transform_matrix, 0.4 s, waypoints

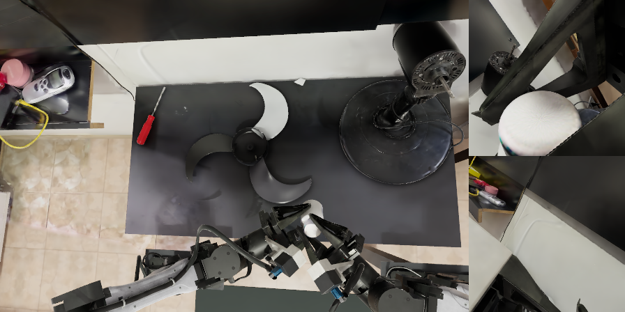R 138 -12 371, 69 72 9, 62 -65 44, 33. L 154 -16 334, 48 -87 5, -73 -43 -53, 43. Camera 147 0 1081, 17 18 -97, 3 -98 -18
right matrix: -0.375 0.618 0.691 0.138 0.251 -0.650 0.717 -0.012 0.892 0.443 0.089 0.371; gripper: 0.033
left matrix: -0.481 -0.731 0.484 0.154 -0.219 -0.434 -0.874 -0.016 0.849 -0.526 0.049 0.334; gripper: 0.043

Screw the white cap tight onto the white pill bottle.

right matrix: -0.340 0.608 0.718 0.140 0.268 -0.669 0.693 -0.014 0.901 0.428 0.065 0.361; gripper: 0.060
left matrix: -0.456 -0.714 0.531 0.160 -0.233 -0.480 -0.846 -0.009 0.859 -0.510 0.053 0.329; gripper: 0.000
